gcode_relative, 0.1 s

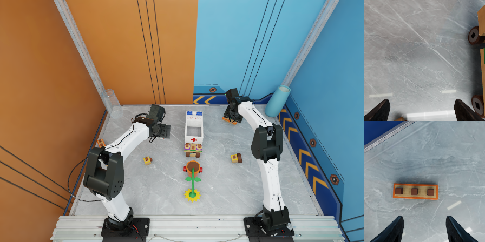R 563 -252 83, 42 -22 -88, -50 -86 -2, 56. L 413 184 136, 51 -4 -86, -7 -100 1, 84. Camera -135 58 871, 65 1 -76, 0 -100 -1

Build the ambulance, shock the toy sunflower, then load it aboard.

T1 G91 G1 X0.7 Y0.4 Z-1.2 A0.0 B0.0 C0.0 S57.0
T2 G91 G1 X0.0 Y0.0 Z0.0 A0.0 B0.0 C0.0 S84.3
